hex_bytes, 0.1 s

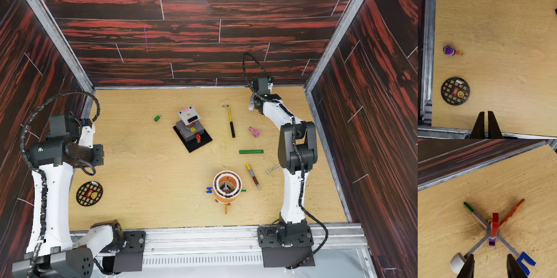R 260 841 687, 25 74 62, 93 0 -37, 33. L -361 698 331, -5 92 39, 99 1 11, 7. Camera 936, 1 86 50, 100 -1 0

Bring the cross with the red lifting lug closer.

7FD8007FD800800800A278037FE803800800800EE1
